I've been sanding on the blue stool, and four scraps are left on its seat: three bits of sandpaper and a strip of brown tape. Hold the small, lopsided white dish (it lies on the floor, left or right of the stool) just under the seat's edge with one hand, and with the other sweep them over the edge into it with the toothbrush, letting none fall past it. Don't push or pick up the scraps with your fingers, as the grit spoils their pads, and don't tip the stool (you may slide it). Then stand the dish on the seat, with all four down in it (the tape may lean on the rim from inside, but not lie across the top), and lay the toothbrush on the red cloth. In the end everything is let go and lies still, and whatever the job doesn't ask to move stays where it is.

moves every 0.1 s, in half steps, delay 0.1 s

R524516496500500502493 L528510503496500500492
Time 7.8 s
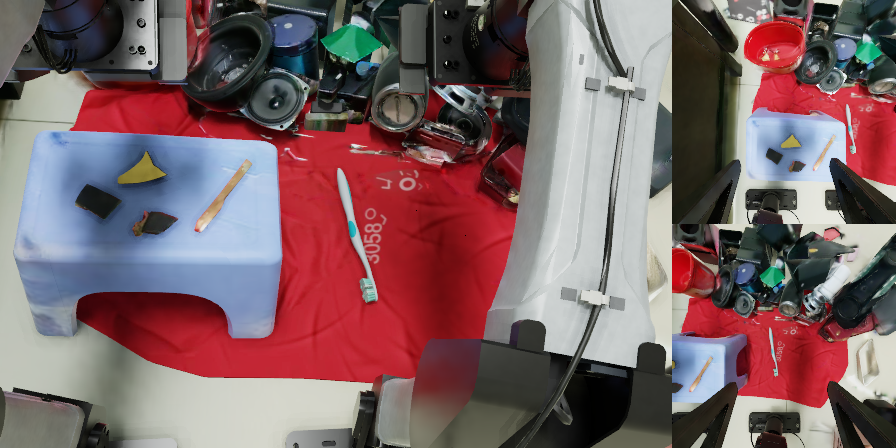C559 R541608353496589546600502505093 L467609349498589545600499508092

R549534491500500504493 L554518507490498499492
R565542488501498506500 L571526509486496499495
R543524490506492505500 L549514513492492499500
R537518492510488505493 L549502515498488500491
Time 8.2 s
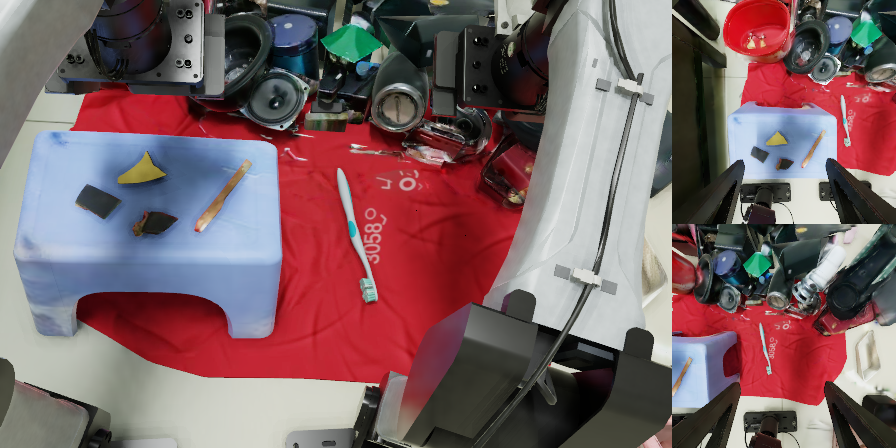C559 R551617351496591541600504501086 L477616349500594535600499505084

R543520492512488505493 L555496516500488500492
R555530489511490507500 L569502517496490500500
R537520494510488505500 L549502517498490500500
R537522496510488505492 L551500517498488498492
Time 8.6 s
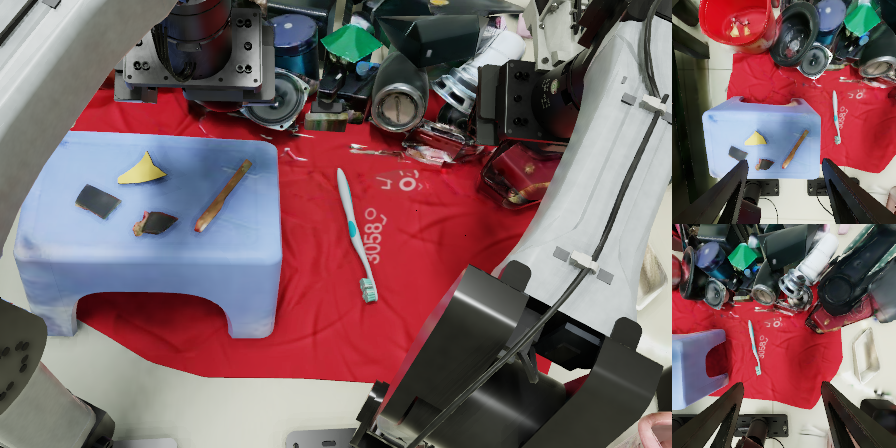C559 R561622349493590543600507502080 L488619350499596529600499506077

R546530499509488507492 L557500518498488498492
R561542496507490509500 L572504519496490498495
R542532500505490509500 L555504516498492498500
R542530500507490507493 L555506516498492498492
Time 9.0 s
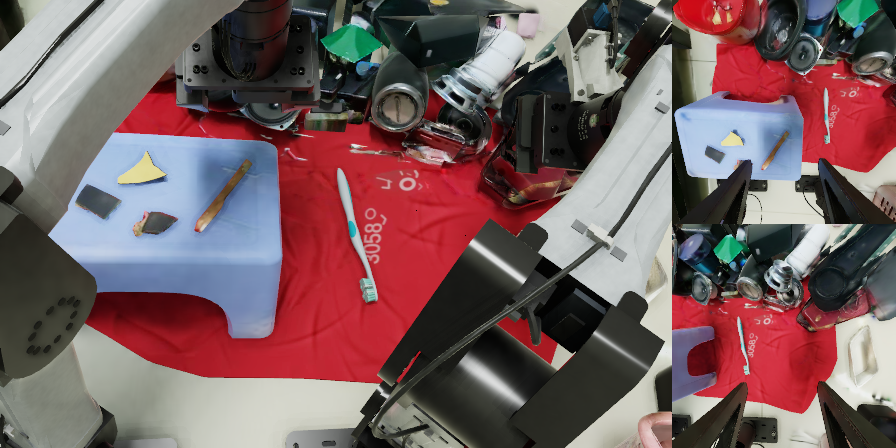C559 R569628348490590543600509502072 L497622351498597524600500509069

R550530499510490505493 L561504514496492496492
R563542496507492507500 L577510518494492495500
R544534498507492507500 L559508514494494495500
R544532498507492507493 L555514512494494495491
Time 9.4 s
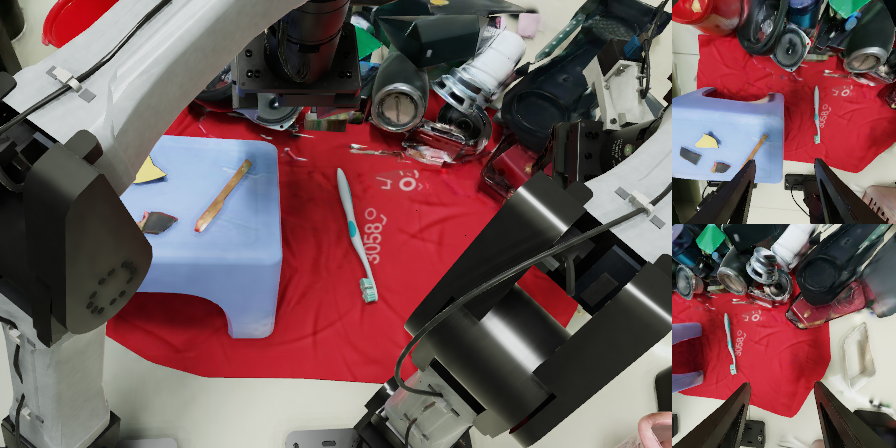C559 R579635346487589543599513504066 L508626353497598517599501511062

R552530499510492505493 L555514512495494493491
R566540499509492507500 L565522511493494493500
R552526501510492505500 L552520507492494495500
R556520504512494501492 L546526507490494495494
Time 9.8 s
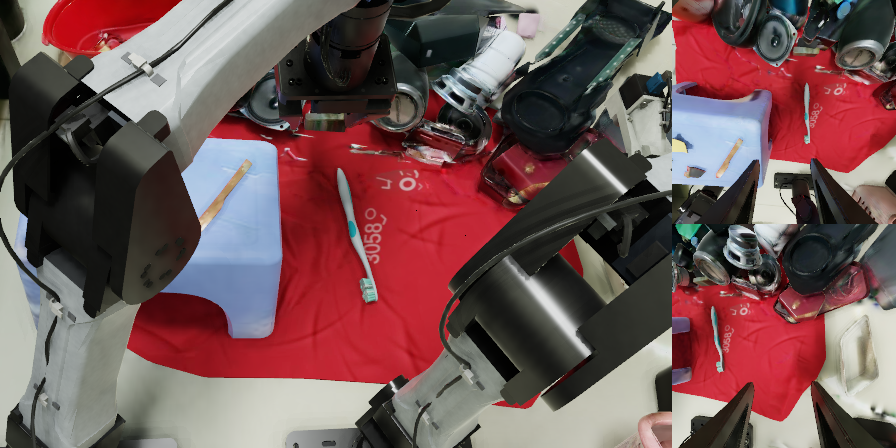C559 R587644343480589541598519505059 L516631355498599512599501513053

R566514507514494497492 L545530509493494493494
R580520506514496499500 L549540509490496495500
R564514506512496499500 L543530508492498495500
R566514507512494499493 L539538512493496493495
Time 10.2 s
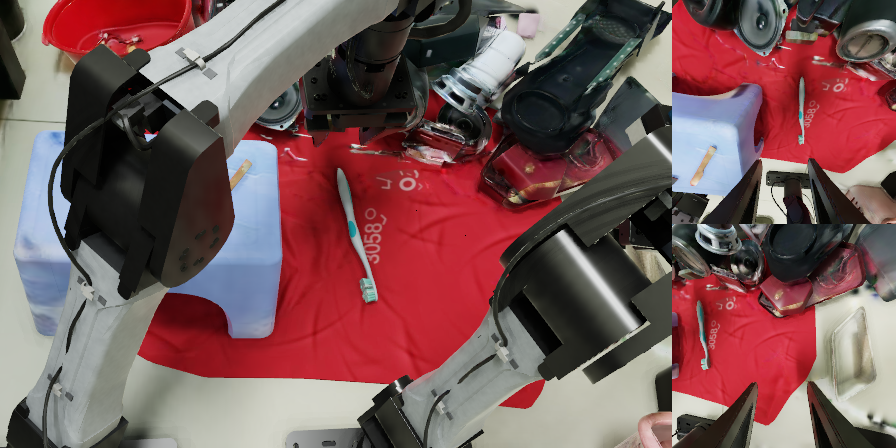C559 R595650342478588542597522505051 L520638355497600505599502515048

R572514507512494497493 L535544512493496491495
R582524502512496499500 L535556512491496493500
R562518502510496499500 L522554504488496497500
R562516502512496499492 L516568502486496499500
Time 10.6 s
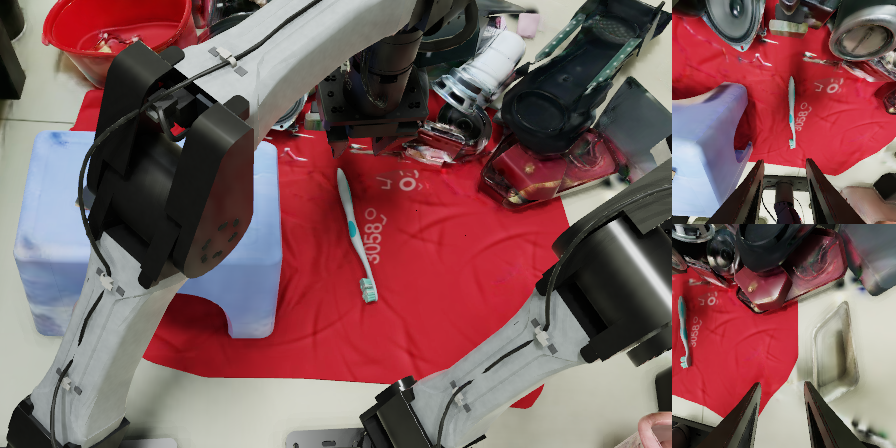C559 R605656341476587543597524507045 L525644356500600501599499516044

R570516503512496499492 L512574501486496499500
R578524500512498501500 L510580501484496498500
R564522500510498501500 L508568501486498499500
R554516501510498501493 L504560502488496499492
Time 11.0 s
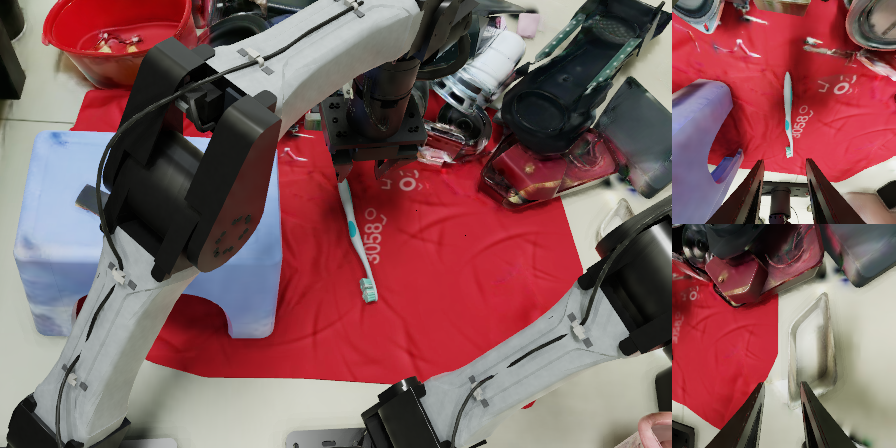C559 R616663339473586543596526508037 L528657356501600493599500517044

R550508503510498499493 L503550506490496499492
R550506503510500499500 L501548506492496499495
R544508502510500499500 L501546506492498499500
R538504504510500499500 L500538504492498499500
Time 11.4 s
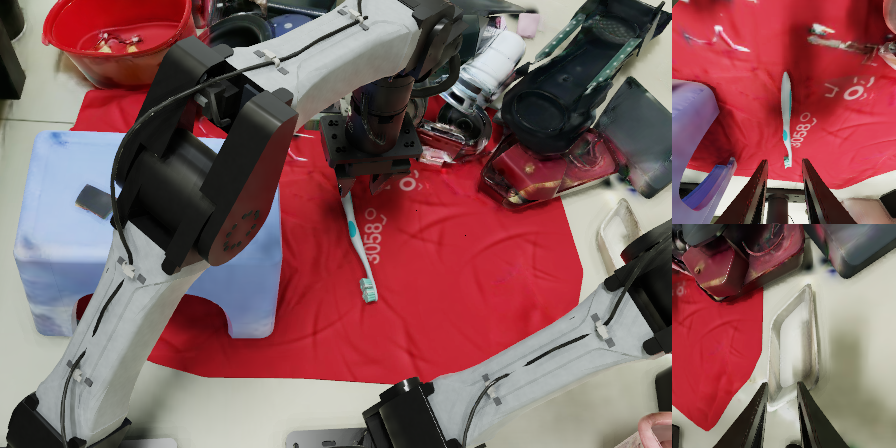C559 R622667339471585543596527509031 L529664356501599489598500518036

R534500505508500499500 L499532506494498499500
R532498505508500499500 L499528506
R530498505508500497500 L497528506496498500500
R530500503508502499500 L498528504
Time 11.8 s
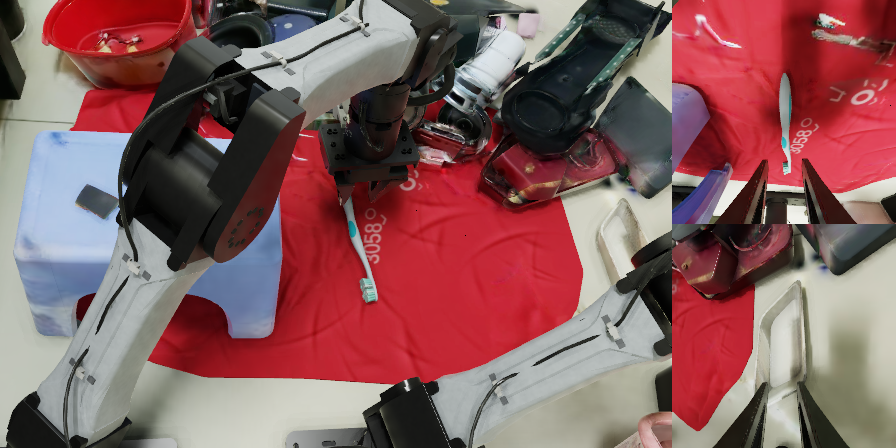C559 R625668339471585543595528510031 L529667356502599487598500518036

R530500501508502499500 L498528504494498499500
R526498503508502499500 L498524504
R520496504508502499500 L497520506
R516492506508502499500 L497514506
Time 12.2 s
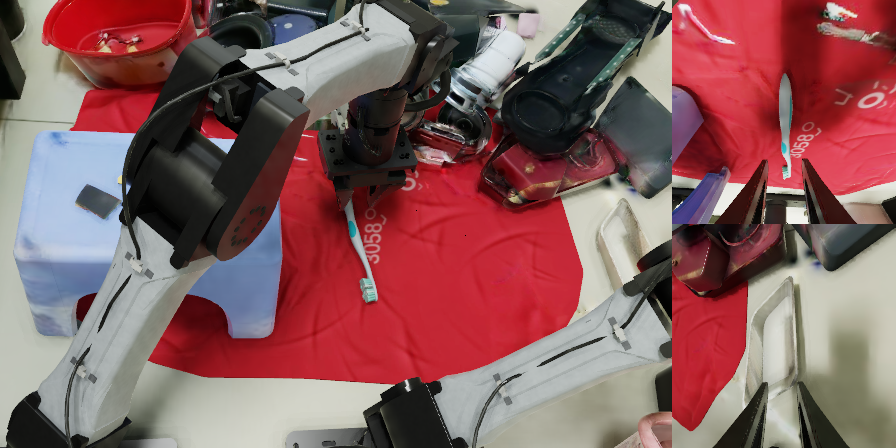C559 R627670338470585544595528510031 L529669356502599485598501519036

R514490505508502499500 L497512506
R514490505508502499500 L497512506
R514490505508502499500 L497512506
R512494505506502499500 L497510506
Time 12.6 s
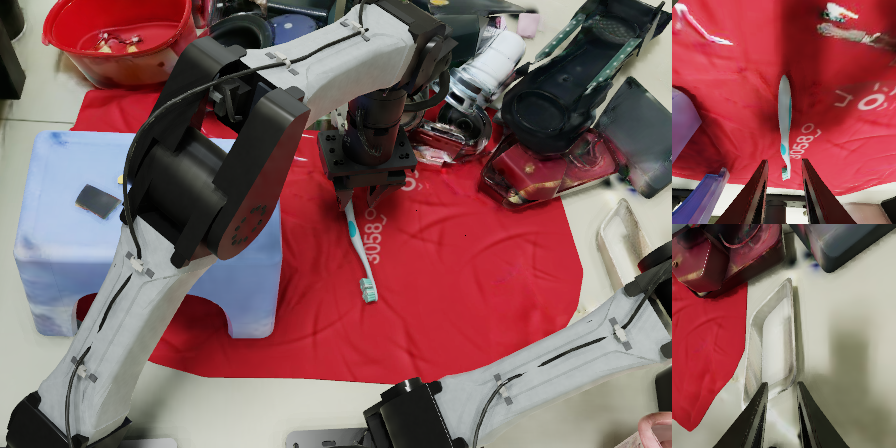C559 R628669339471585545595528510031 L529670356503599485598500519036

R506496503 L498506504
R502498502
hold
hold
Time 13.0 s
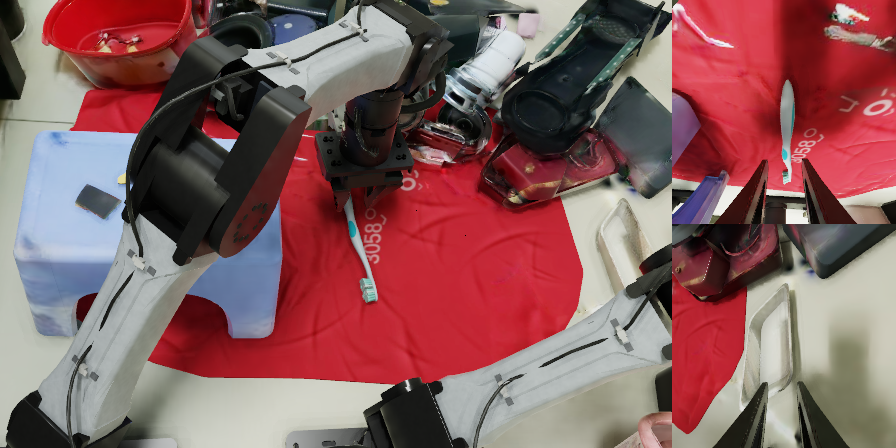C559 R629668339471584547596528510031 L529671357502599484598501520036

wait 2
R501516508500498500500 L502512498
R499528514 L504522498
R496528516500496500500 L501524494
R490528517 L501524492
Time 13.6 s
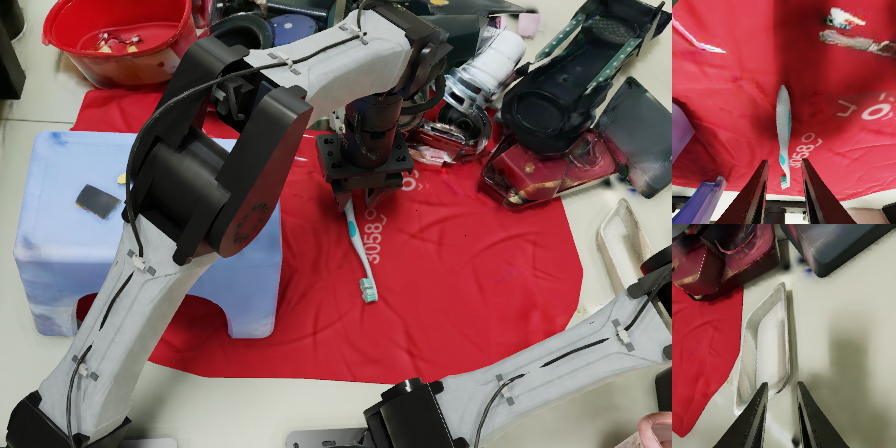C559 R630671339472584547596527510031 L529673357503599486598500519036

R488528517500496502500 L501524492
R482530518498494504500 L501522490
R478532518497494506500 L501520490
R476530520497494506500 L501518490
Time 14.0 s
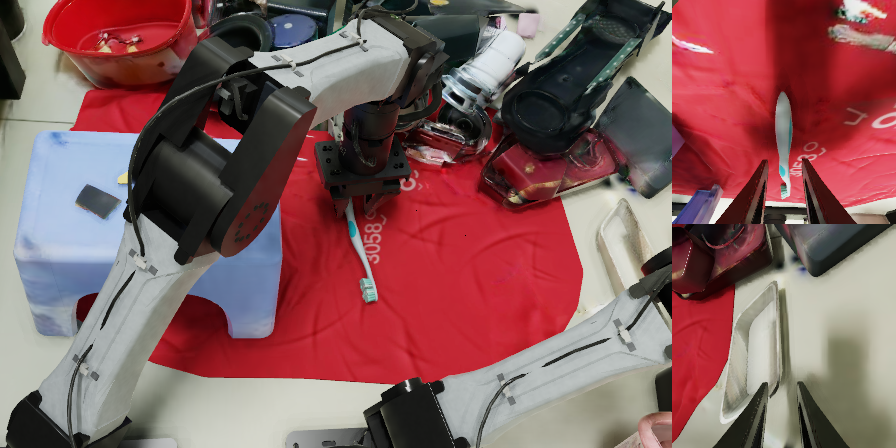C559 R631673341473584547596525511031 L529676357503599486598500519036

R476528516497496506500 L501518490
R477530514497496506500 L501520490
R475530512497496508500 L501518492
R475526512497496508500 L501512492
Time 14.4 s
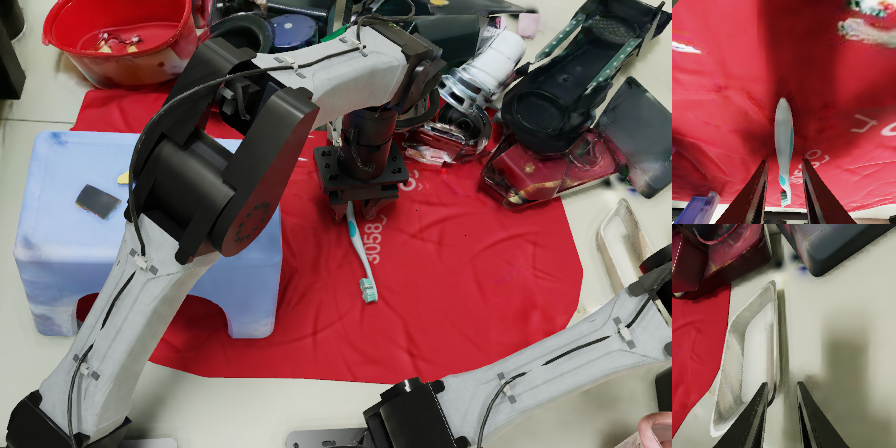C559 R631675342473584547596525512031 L529678357503599486598499519036

R475522510497496506500 L501508492
R475520510497498506500 L501508492
R475518508495498506500 L501508492
R477516506495498506500 L501508492
